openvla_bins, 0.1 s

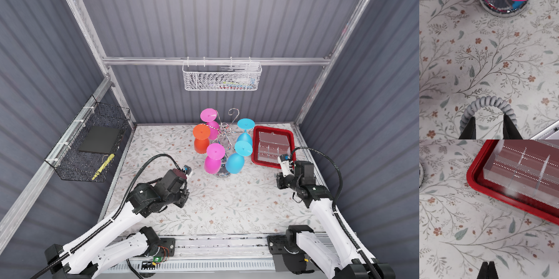R 333 172 828, -13 -5 99, 98 -17 12, 0. L -110 221 727, 27 18 95, 87 37 -32, 23. Camera 878, 0 -64 -77

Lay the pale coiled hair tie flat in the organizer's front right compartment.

125 130 127 126 126 126 0 135 136 131 128 133 133 77
